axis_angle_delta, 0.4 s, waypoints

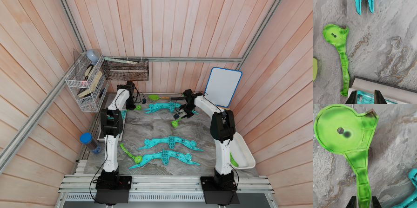R 429 -134 85, 6 26 -96, 81 56 20, 15. L 491 250 108, 18 -2 -98, -97 -18 -18, 20. Camera -128 67 886, 65 -1 -76, 0 -100 1

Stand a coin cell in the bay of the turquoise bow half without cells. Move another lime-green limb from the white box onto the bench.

right position: -0.9 2.3 -4.0; rotation: -0.07 0.31 0.95 6.9; gripper: 0.0
left position: 0.2 6.1 -0.4; rotation: -0.08 0.28 -0.96 13.3; gripper: 2.1
